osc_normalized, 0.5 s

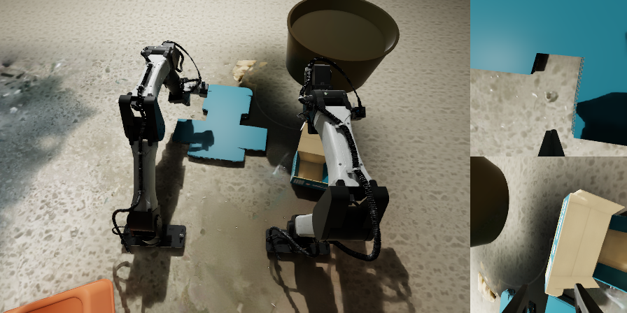R 326 -287 230, 47 -38 -80, -87 -6 -48, 41. L 499 179 88, 8 -23 -97, -100 0 -8, 0. Camera -166 -41 842, 50 2 -87, 4 -100 0

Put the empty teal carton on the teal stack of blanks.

[0.018, -0.014, -0.046, 0.030, -0.030, -0.114, 0.27, 0.027, -0.035, -0.090, 0.016, 0.004, -0.076, 1.00]
